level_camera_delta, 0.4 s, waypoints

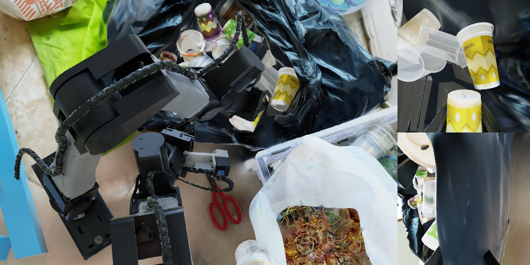R -23 948 241, 32 57 75, -13 81 -57, 34. L 120 931 299, 55 81 19, 77 -41 -49, 38. Camera 1049, 0 97 24, 100 0 0

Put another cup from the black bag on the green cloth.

R500500500500500500497 L466433516500501500499
